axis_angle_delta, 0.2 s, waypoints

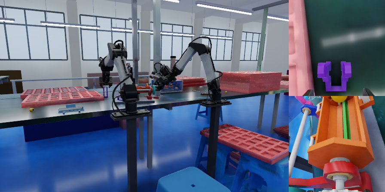R 308 15 98, -2 91 -41, 80 -23 -55, 51. L 591 302 91, 68 -13 -72, -19 -98 0, 50. Camera -882 649 288, 89 -42 -18, -43 -90 0

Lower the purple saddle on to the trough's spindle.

right rotation: 0.13 0.29 -0.95 0.5; gripper: 5.2
left position: 1.8 -0.1 -0.8; rotation: -0.38 -0.91 -0.15 1.2; gripper: 5.1
